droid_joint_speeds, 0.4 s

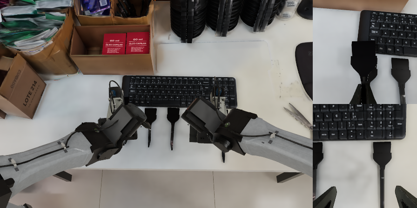R joints 53 105 72 -43 18 53, 275 -107 61, 39 -1 -92, -4 -100 0, 91. L joints -48 97 54 -20 -27 -45, 307 156 54, 61 1 -80, 5 -100 2, 8. Camera 14 3 864, 39 6 -92, 1 -100 -6

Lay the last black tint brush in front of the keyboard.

[-0.22, -0.36, -0.30, -0.03, -0.05, -0.25, 0.00, -0.23, 0.30, 0.39, -0.22, -0.07, -0.19, 1.00]
